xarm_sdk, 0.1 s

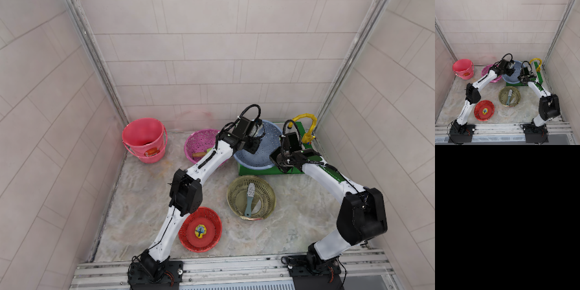R 407 -216 159, 56 9 -82, 60 65 48, 12. L 476 -126 203, 49 -57 -65, 70 71 -9, 33. Camera -126 82 909, 65 -3 -76, -4 -100 1
right.set_servo_cartesian([406.7, -215.7, 158.5, 149.9, 18.0, 127.2])
right.set_gripper_position(110)
left.set_servo_cartesian([475.9, -125.7, 202.8, -171.8, 48.6, 141.5])
left.set_gripper_position(298)

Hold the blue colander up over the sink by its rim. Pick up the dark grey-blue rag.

right.set_servo_cartesian([414.9, -215.7, 180.1, 146.1, 20.1, 125.8])
right.set_gripper_position(0)
left.set_servo_cartesian([486.0, -142.3, 193.0, -170.2, 51.4, 141.7])
left.set_gripper_position(0)
